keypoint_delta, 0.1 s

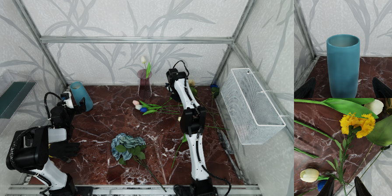R 230 771 628, 42 89 17, 67 -43 60, 30. L -424 714 578, -3 11 99, 100 0 3, 94. Camera 885, 0 77 64, 100 0 0

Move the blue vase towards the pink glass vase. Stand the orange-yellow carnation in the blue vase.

R509518504501500483510497485 L500506539495502502496502498
